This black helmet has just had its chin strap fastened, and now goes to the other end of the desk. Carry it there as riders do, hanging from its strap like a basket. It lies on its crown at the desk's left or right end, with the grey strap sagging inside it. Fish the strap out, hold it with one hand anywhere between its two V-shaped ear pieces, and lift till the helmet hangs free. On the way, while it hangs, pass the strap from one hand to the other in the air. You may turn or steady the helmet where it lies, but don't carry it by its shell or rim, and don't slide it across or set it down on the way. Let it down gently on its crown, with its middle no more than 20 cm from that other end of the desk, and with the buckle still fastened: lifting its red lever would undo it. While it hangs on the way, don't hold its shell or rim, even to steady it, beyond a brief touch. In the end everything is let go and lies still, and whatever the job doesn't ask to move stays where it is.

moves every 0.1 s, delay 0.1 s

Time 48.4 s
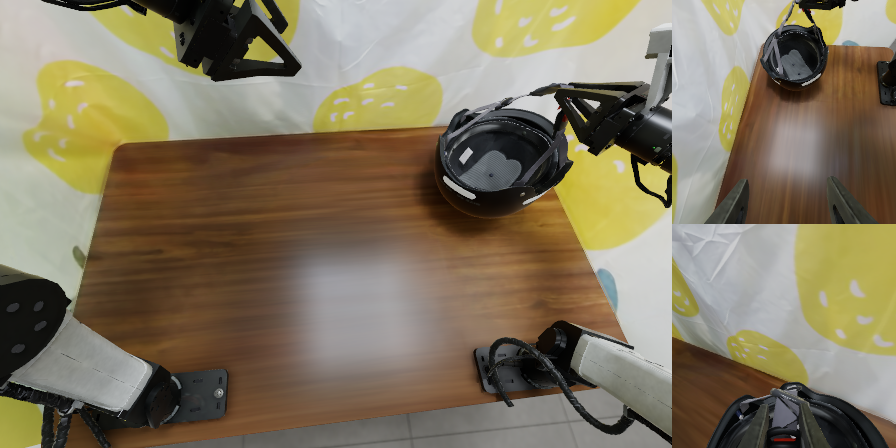C565 R586577340448517584585508551021 L491551323572565524524508403055

R503491494510500500490 L502499500
R498495493508498500490 L502499500
R498499493506498500490
R499505493500498498490
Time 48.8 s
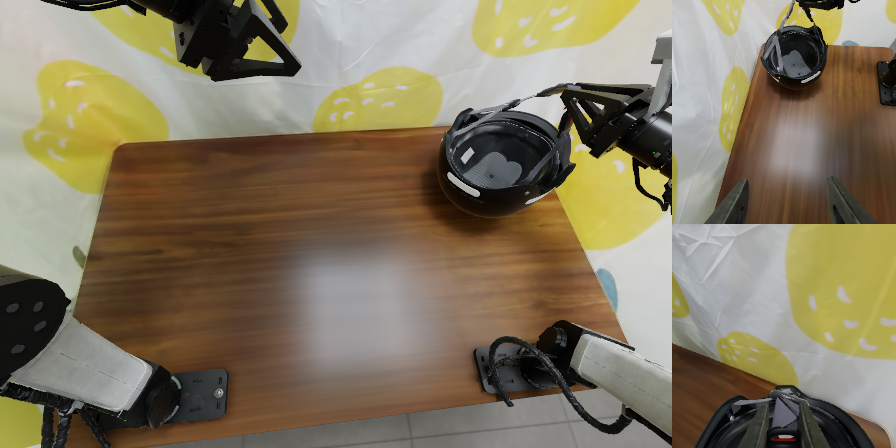C565 R587577340450514585586504550021 L491551323572565524524509403055

R500510493496498496490
R502517493490498493490
R505522494486498491490
R507526495484499489490
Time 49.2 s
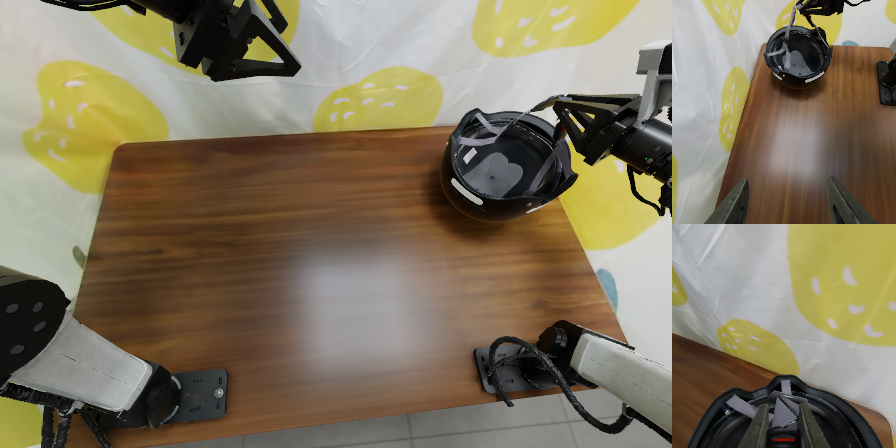C565 R587583340449524582585505552021 L491551323572565524524508403055

R509533494483500487490
R508537493482500487490 L501499501
R508537492482500488490 L501499502
R506527492486500490490 L500498502
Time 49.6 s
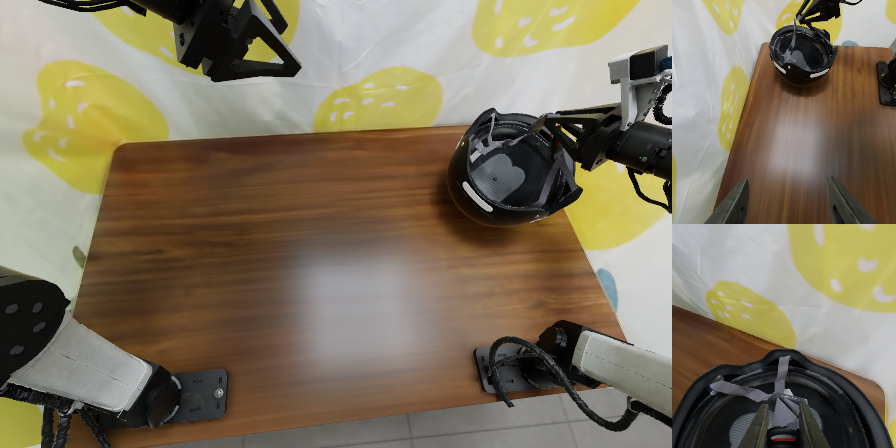C565 R591594340453544576586504551021 L491551323572565524524508403055

R504517492489500492490 L500498501
R501507493494500495490
R499499495498500497490
R499496496
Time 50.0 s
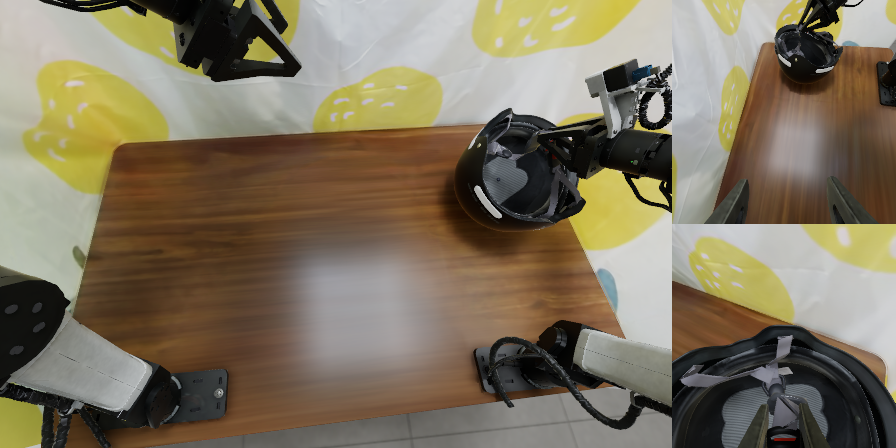C565 R592599339456555571586504550021 L491551323572565524524508403055

R498494497
R498493498
R498492498
R498492498
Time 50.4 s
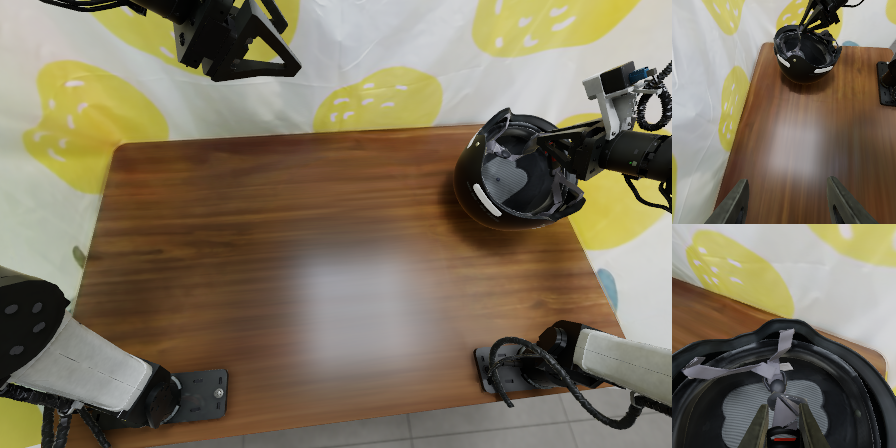C565 R592600338456556571586504550021 L491551323572565524524508403055

R498492499
R498492499
R499493499
R500496500
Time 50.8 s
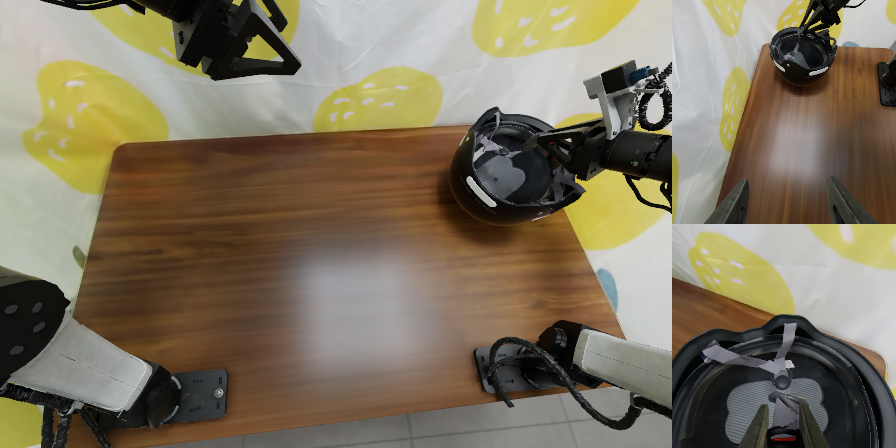C565 R592599338456555571586503550021 L491551323572565524524509403055

R500498501
hold
hold
R500500500500500501529
